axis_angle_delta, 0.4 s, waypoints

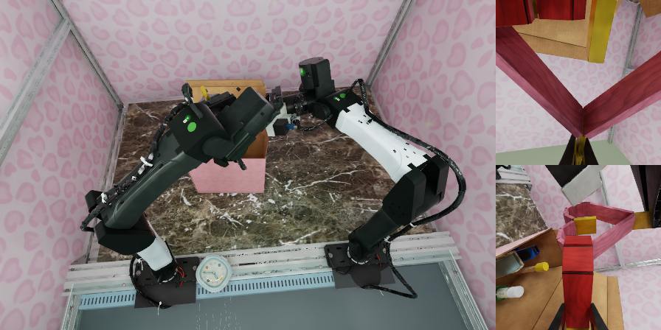R 309 2 344, 4 97 -25, 38 22 90, 23. L 280 106 441, 93 27 -25, -32 93 -16, 6. Camera -164 39 869, 52 -2 -85, -8 -100 -3

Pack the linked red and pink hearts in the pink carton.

right position: 0.2 0.5 -0.6; rotation: -0.27 0.56 -0.78 1.8; gripper: 1.2
left position: 0.2 -0.1 -0.6; rotation: -0.51 0.61 -0.60 1.7; gripper: 0.0
